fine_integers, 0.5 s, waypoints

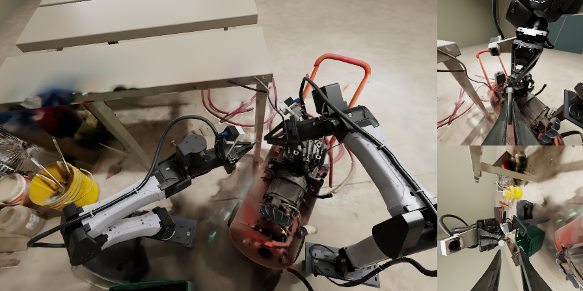R 275 -19 757, -13 89 -44, 18 -41 -89, 25. L 246 41 750, 57 -79 -21, -81 -59 2, 6. Camera -86 8 1343, 47 18 -87, 20 -98 -9
27529,-1889,75702,-20085,-2660,173,2521,24582,4138,74978,18548,-9273,14895,643

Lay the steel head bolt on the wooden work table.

29645,-6733,75715,-23816,-2116,-2280,4052,29339,14963,80003,21913,-6651,15204,0
